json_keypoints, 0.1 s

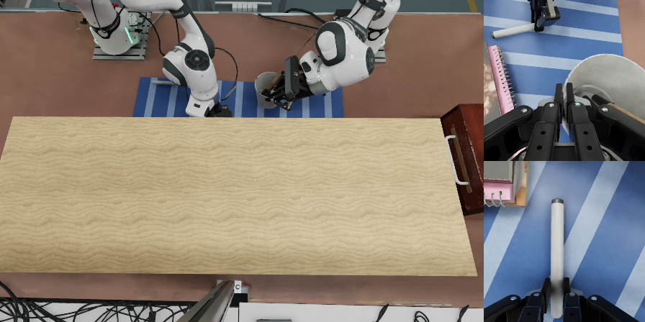R 386 -92 18, 10 4 -99, 37 -93 0, 19. L 342 113 147, -10 -71 -69, -99 0 14, 7. Camera 880 27 1034, -32 -1 -95, -1 100 -1
{"right": {"points": [373.8, -96.9, 137.2, 378.5, -73.9, 17.9, 393.1, -110.3, 17.9]}, "left": {"points": [353.9, 198.4, 230.5, 328.9, 112.8, 149.0, 355.3, 112.8, 145.4]}}

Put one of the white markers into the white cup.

{"right": {"points": [373.8, -96.9, 137.2, 382.0, -82.7, 17.9, 389.6, -101.6, 17.9]}, "left": {"points": [353.8, 198.4, 230.5, 332.0, 112.9, 148.6, 352.1, 112.8, 145.8]}}
